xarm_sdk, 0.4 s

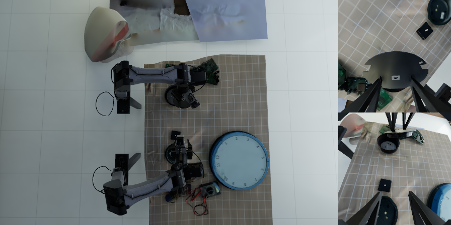R 358 -34 161, 8 71 -70, 99 4 15, 60. L 367 205 149, 9 -31 -95, -80 -59 12, 62. Camera 291 49 1027, 0 8 -100, 100 0 0
right.set_servo_cartesian([358.5, -34.2, 161.2, 168.1, -44.0, 100.7])
right.set_gripper_position(550)
left.set_servo_cartesian([367.0, 205.3, 148.7, 172.9, -17.4, -51.2])
left.set_gripper_position(572)

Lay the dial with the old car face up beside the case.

right.set_servo_cartesian([394.4, -4.2, 193.0, 128.5, -56.5, 147.6])
right.set_gripper_position(396)
left.set_servo_cartesian([427.9, 138.2, 200.7, 182.0, -61.2, -74.4])
left.set_gripper_position(412)
